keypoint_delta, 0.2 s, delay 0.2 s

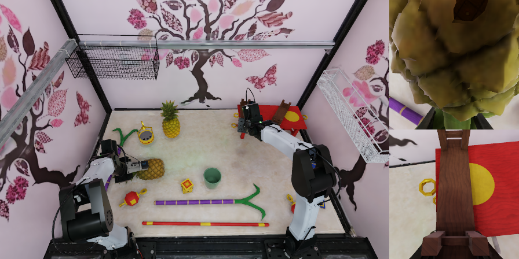R 259 744 641, 8 70 71, 99 0 -12, 48. L -295 834 428, 12 93 34, 22 31 -92, 39. Camera 880, 0 77 63, 100 0 0

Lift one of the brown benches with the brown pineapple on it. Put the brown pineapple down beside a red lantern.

R500500500544500495455500506 L501501500506513462490490535
